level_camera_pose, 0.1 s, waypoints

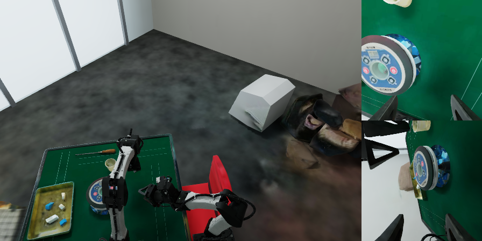R -190 1155 626, -85 41 32, 38 91 -15, 55. L -289 1156 762, -26 96 4, 92 24 32, 69. Camera 1328, 0 71 71, 100 0 0
R453789406415541532538591485055 L428789440474596504592524532069

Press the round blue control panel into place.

done
